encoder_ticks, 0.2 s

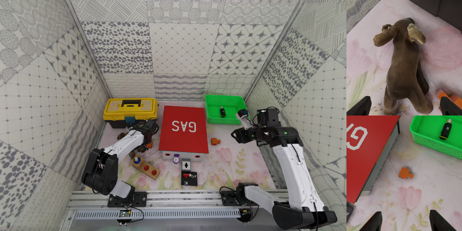R joints 1 61 78 -73 -11 -16, 247 -269 282, 54 20 -82, 34 -94 0, 59. L joints -23 85 57 -54 -39 -62, 287 298 115, 33 52 -78, 69 -70 -17, 84. Camera -132 80 886, 63 -2 -77, -1 -100 2
2063,2746,2939,1221,1924,1869,59,1787,3010,2694,1431,1605,1347,84

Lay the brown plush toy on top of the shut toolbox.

2063,2746,2939,1221,1924,1869,60,1792,3011,2695,1438,1610,1356,85
